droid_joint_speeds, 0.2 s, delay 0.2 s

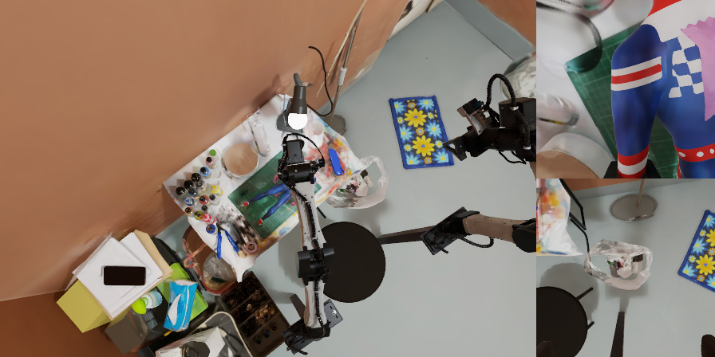R joints -14 76 98 -84 -7 -12, 270 -355 315, 47 1 -88, 0 -100 -1, 94. L joints -24 139 134 -68 -1 81, 496 93 110, 29 -10 -95, -92 25 -30, 14. Camera 283 312 1185, 21 -13 -97, -53 -85 0

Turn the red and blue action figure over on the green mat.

[0.00, 0.00, 0.00, 0.00, 0.00, 0.00, 0.00, 0.01, -0.11, 0.02, -0.02, 0.02, 0.00, 1.00]
